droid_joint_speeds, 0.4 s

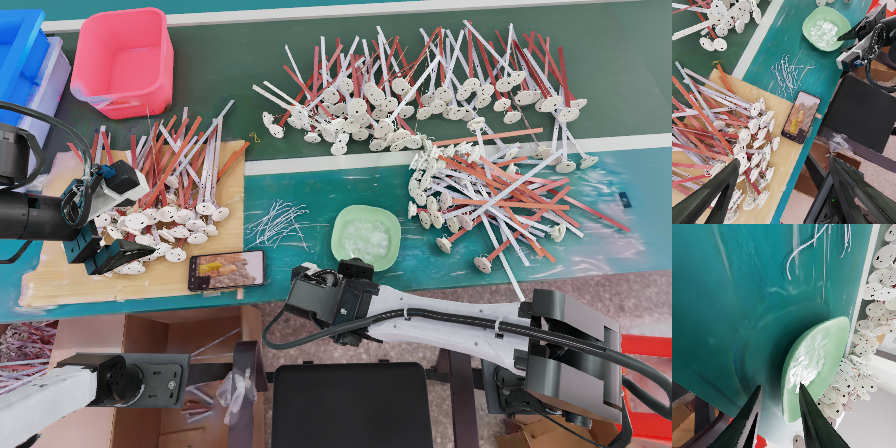R joints 73 123 85 -46 40 -9, 220 -31 31, 63 -9 -77, 76 -14 63, 35. L joints -1 71 73 -76 27 55, 239 321 218, 25 -46 -85, -86 -50 1, 91. Camera 49 3 708, 37 1 -93, 2 -100 0

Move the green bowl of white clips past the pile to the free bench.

[0.00, -0.01, 0.00, 0.01, -0.01, -0.01, 0.63, 0.00, 0.00, 0.00, 0.00, 0.00, 0.00, 0.00]
